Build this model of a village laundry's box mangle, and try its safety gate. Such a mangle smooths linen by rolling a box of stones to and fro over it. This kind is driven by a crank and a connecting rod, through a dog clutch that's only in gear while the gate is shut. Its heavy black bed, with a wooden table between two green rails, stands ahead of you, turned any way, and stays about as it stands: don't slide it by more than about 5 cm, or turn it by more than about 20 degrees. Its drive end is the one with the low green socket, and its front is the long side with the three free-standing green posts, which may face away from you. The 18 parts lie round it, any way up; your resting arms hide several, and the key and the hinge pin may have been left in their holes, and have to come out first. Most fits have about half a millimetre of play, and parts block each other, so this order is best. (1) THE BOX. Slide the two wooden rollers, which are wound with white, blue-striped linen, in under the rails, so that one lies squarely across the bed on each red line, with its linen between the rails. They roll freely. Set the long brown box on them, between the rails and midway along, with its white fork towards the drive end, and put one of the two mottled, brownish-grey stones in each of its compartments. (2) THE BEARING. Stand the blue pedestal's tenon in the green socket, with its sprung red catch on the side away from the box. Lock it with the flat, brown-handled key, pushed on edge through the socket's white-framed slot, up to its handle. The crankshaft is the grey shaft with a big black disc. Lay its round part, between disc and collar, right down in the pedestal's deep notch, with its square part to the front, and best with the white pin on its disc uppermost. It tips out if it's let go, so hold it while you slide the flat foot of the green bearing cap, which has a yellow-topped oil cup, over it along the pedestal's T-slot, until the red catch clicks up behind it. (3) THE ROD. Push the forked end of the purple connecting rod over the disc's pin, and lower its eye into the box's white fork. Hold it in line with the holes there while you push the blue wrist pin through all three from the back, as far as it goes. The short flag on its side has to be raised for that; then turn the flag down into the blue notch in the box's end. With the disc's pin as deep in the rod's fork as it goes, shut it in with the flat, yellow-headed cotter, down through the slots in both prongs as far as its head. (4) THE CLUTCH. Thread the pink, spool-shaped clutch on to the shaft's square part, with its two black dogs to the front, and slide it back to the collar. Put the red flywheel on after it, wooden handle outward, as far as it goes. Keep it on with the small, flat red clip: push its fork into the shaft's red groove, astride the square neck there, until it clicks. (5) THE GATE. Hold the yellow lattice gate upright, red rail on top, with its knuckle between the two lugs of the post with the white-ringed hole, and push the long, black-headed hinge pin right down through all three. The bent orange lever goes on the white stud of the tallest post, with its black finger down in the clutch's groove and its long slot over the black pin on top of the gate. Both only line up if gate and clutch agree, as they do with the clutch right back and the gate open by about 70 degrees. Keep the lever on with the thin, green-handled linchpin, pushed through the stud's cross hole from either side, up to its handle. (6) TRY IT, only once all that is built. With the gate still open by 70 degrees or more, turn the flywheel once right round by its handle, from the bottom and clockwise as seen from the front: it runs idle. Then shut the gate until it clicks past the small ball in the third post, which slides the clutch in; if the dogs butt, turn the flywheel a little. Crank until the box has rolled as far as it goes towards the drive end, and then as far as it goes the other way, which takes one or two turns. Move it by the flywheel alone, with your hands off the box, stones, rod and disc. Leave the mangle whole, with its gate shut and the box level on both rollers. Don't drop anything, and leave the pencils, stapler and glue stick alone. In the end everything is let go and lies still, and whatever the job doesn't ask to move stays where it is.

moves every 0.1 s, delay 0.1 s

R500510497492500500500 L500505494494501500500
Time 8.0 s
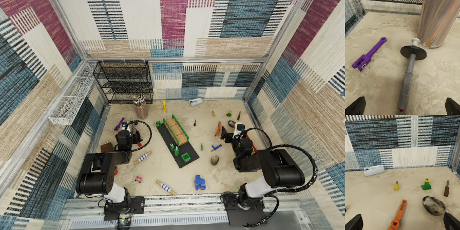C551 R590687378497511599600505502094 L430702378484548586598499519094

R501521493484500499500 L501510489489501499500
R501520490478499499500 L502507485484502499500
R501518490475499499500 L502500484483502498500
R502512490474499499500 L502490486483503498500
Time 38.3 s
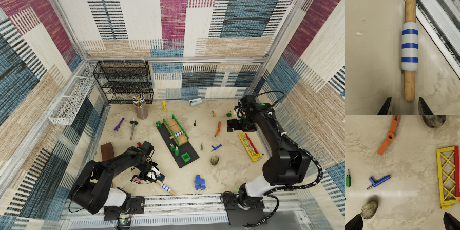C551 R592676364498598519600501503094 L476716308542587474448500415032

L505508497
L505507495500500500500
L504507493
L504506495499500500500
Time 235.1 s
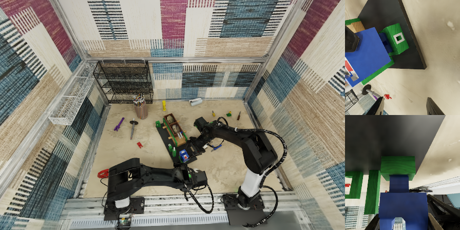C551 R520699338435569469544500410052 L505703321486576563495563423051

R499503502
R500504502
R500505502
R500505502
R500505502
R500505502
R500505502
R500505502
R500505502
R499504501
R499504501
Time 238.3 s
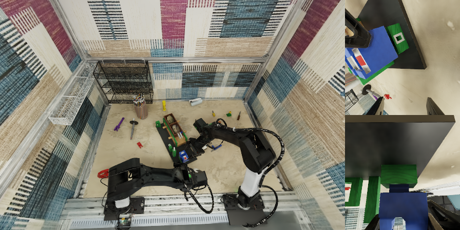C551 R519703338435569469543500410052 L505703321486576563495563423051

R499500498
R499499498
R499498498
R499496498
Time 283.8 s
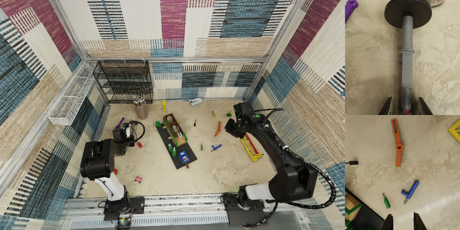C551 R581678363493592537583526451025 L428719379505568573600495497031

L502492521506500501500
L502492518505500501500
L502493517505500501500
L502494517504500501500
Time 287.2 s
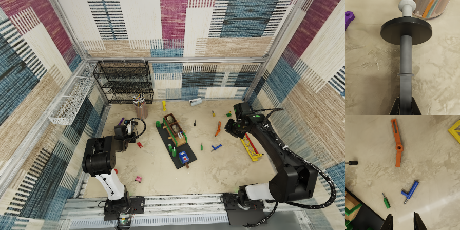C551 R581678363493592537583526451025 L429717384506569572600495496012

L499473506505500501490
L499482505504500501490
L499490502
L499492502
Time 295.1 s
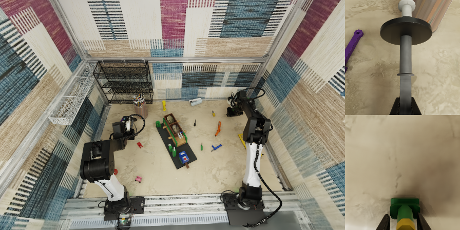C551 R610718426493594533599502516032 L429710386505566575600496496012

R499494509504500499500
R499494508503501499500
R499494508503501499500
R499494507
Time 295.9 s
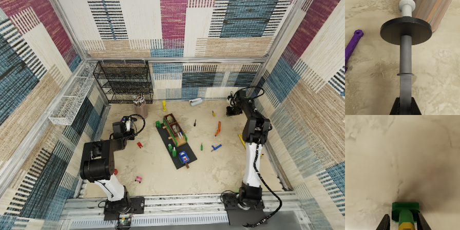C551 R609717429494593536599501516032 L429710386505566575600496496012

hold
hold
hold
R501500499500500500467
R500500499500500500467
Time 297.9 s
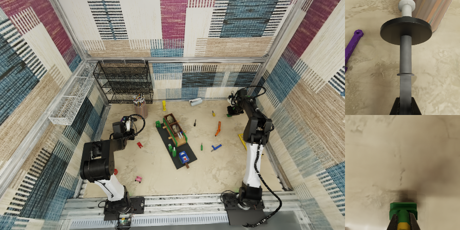C551 R609713425493594534599501515014 L429710386505566575600496496012

R501480500503500500490
R501488500
hold
R499503498
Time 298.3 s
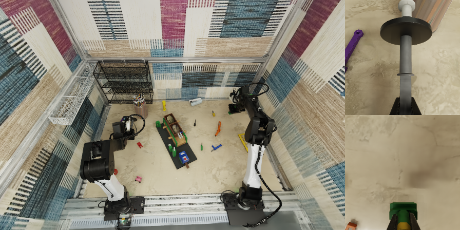C551 R609707425494593537599500515014 L429710386505566575600496496012

R499503499
R499503500
R500502501
R500502500
R500502501
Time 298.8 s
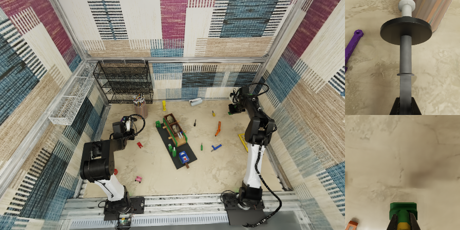C551 R609707425494593536599501515014 L429710386505566575600496496012

R500503501
R500503501
R500503501
R500503501
R500503500
R500504499
R500505499
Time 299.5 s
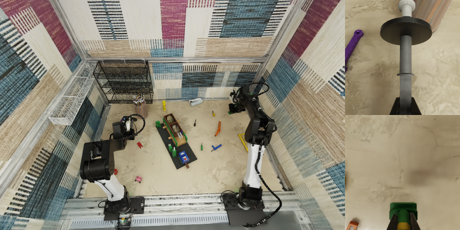C551 R609706425494593537599501515014 L429710386505566575600496496012

R500505499
R500505499 L513500494494505497490
R500505499 L526499488489510494490
R500505499 L538492484486515492490
R500504499 L546485480485518491490
R500504499 L538485480488515492490
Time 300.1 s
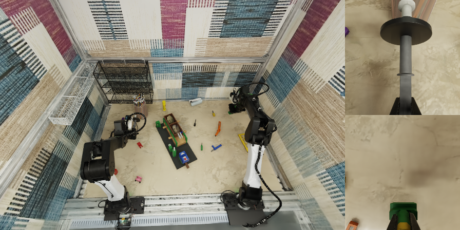C551 R609707425494593537599501515014 L437708385516571568599491487012

R500503499 L540480477488516492490
R500502499 L543478473487517491490
L549474469486520490490
L554470467487522489490
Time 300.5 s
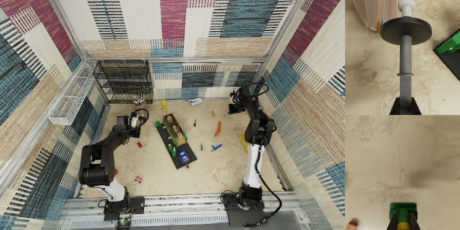C551 R609707425494593536599501515014 L448700382530575559595483474012

L551475464487521488490
L548482461486520488490
L537490464487516491490
L536490463487516491490
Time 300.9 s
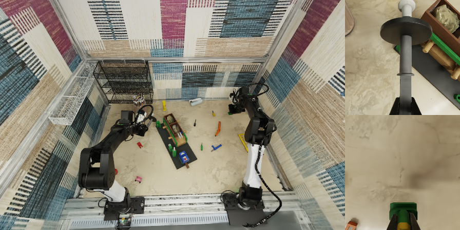C551 R609708425493593536599501515014 L460693377545575548588473461012

L538487463488517490490
L532487468490514490490
L534486465489515489490
L535486462488516489490
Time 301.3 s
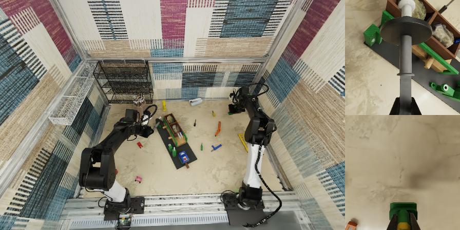C551 R609708425493593536599501515014 L470690370556575534579463452012

L530487466489514490490
L533486463488515489490
L533487459486516488490
L527489463487513490490
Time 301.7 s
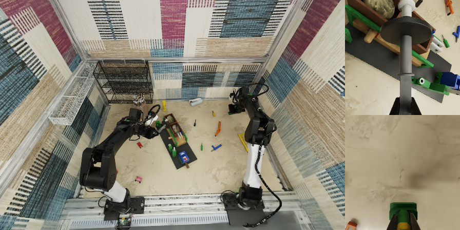C551 R609708425493593536599501515014 L479687364565573522570454445012

L531489460486515489490
L532490457484516488490
L526492463486513489490
L528494460485514488490
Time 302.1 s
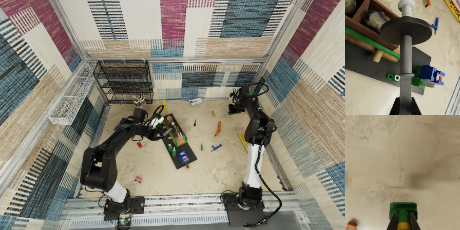C551 R609708425493593536599501515014 L488683356572569508559446440012

L528497457483515487490
L532502453481517486490
L534505450480518485490
L523504459483513488490
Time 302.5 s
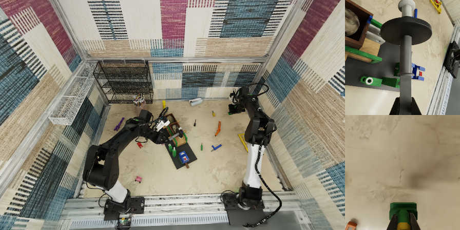C551 R609708425493593536599501515014 L496684348578562492545436438012

L517507461483511489490
L513510462483509490490
L512513463483509491490
L512513465484508492490
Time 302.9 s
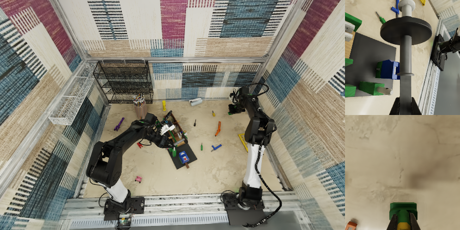C551 R609708425493593536599501515014 L501686341581556481535428440012

L508510470486507493490
L505508474488505495490
L503507476488504496490
L502507477488503496490
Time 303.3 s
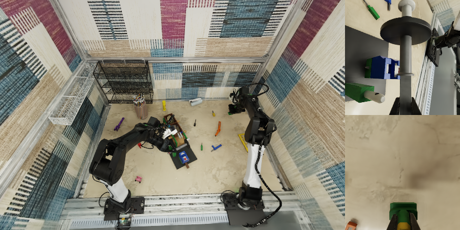C551 R609708425493593536599501515014 L503689338581553475531425441012

L502507477487503497490
L501508477487503497490
L501508477487503497490
L500505478487503497490
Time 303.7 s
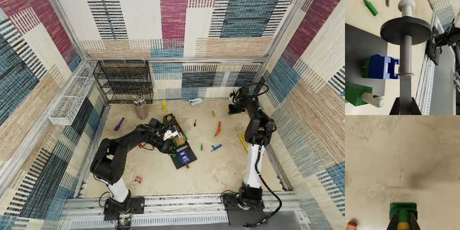C551 R609708425493593536599501515014 L504692336581553474530424442012

L500503479488503497490
L500500480489502497490
L500499480489502497490
L499499481489502497490
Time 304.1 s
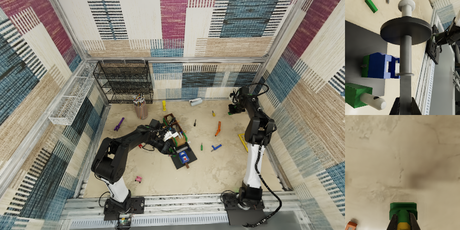C551 R609708425493593536599501515014 L504693336581552473530424443012

L499499481489502497490
L499499483490502497490
L499499486492501498490
L499500491494501499490
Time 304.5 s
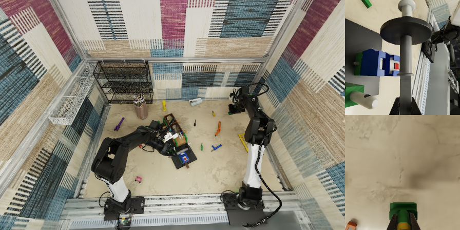C551 R609708425493593536599501515014 L504692333582548468527419447012

L500500496497500500490
hold
hold
hold
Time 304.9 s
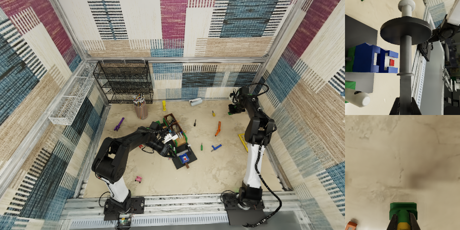C551 R609708425493593536599501515014 L504692331582547467527418450012

hold
L500504502
L501507503502500500490
L501509503
L501511502
L500511501
L500511500500500500490
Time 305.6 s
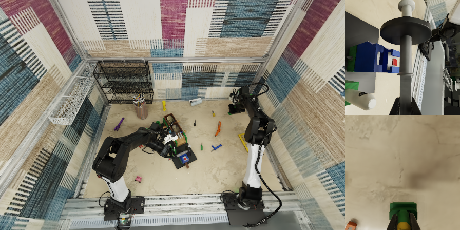C551 R609708425493593536599501515014 L504695331582547466527418450012

L500510500
L500507501
L500503501
L501501502
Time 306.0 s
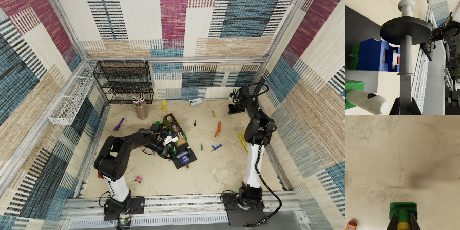C551 R609708425493593536599501515014 L504697331582547466527417451012

hold
hold
hold
hold
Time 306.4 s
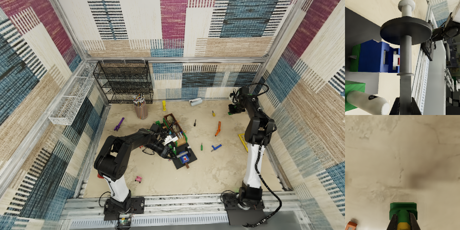C551 R609708425493593536599501515014 L504697331582547467526418450012

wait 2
L500503500
L500505501
L501506501501500500490
L501506501
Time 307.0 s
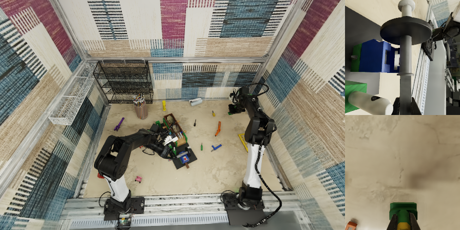C551 R609708425493593536599501515014 L504698331582547466527418450012

L500506501
L500507501
L500509500499500501490
L499508500
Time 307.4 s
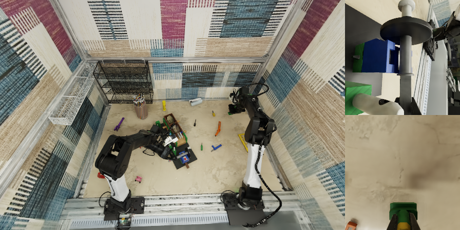C551 R609708425493593536599501515014 L504700331582547466526418450012

L500505500
L500502500
hold
hold
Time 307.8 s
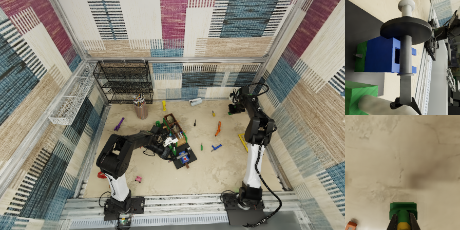C551 R609708425493593536599501515014 L504701331582547466526418450012

L500504501
L500507502501500500490
L500509502502499500490
L500510501501499500490
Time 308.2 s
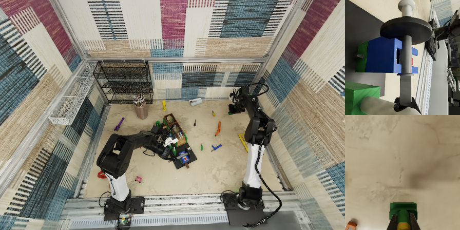C551 R609708425493593536599501515014 L504703331582547466526418450012

L500510501
L500509501500500501490
L499507500
L499504500
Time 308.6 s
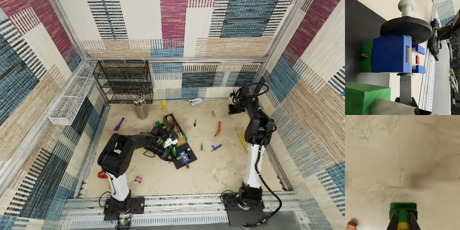C551 R609708425493593536599501515014 L504705331582547467527418450012

L499502500
L500502501
hold
L500502501
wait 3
R487494495500495500490
R474489489500490499490
R469485488500488499490
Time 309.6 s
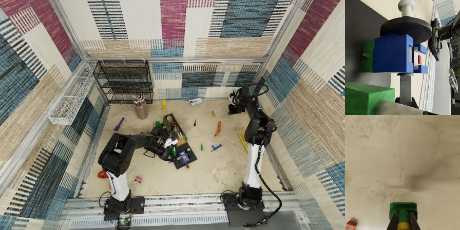C551 R608709422493594534599501517014 L504705331582547467527418450012

R463475487503486499490
R459471486504485500490
R459473480502485500490
R471479488503489500490
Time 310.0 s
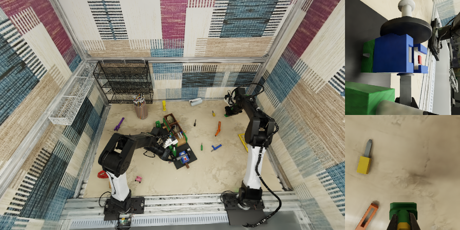C551 R598703417489594532595500530014 L504705331582547467526418449012

R472483485502489500490
R471486480501488500490
R466484474500486500490
R471483483502489501490
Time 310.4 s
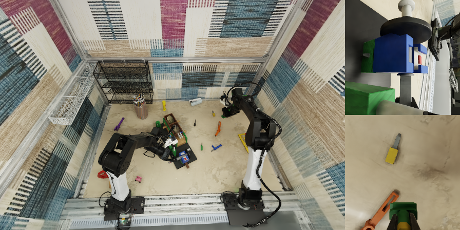C551 R590700410487594530592500540014 L504705331582547467526418450012

R470482482502488501490
R471485477501487501490
R468487469500486501490
R474489477500489501490
